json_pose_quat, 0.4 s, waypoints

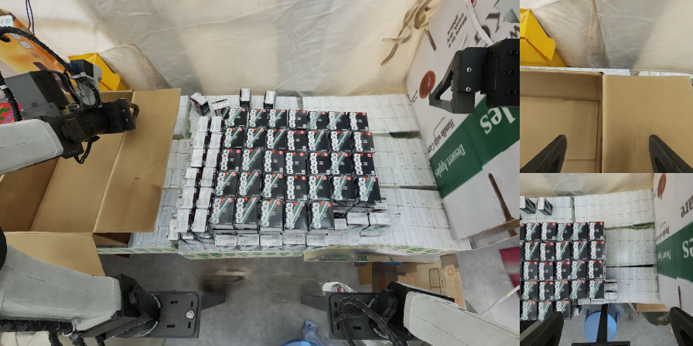R 275 -278 392, 46 -1 -89, -2 -100 0, 94. L 434 349 181, 80 -6 -60, 1 -99 10, 74. Camera 44 3 642, 43 1 -90, 1 -100 -1
{"right": {"position": [0.275, -0.278, 0.392], "rotation": [0.001, 0.971, -0.009, 0.237], "gripper": 0.094}, "left": {"position": [0.434, 0.349, 0.181], "rotation": [0.044, 0.895, 0.026, 0.443], "gripper": 0.074}}

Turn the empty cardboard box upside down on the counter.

{"right": {"rotation": [0.000, 0.971, -0.010, 0.237]}, "left": {"position": [0.435, 0.348, 0.149], "rotation": [0.049, 0.901, 0.024, 0.430], "gripper": 0.075}}
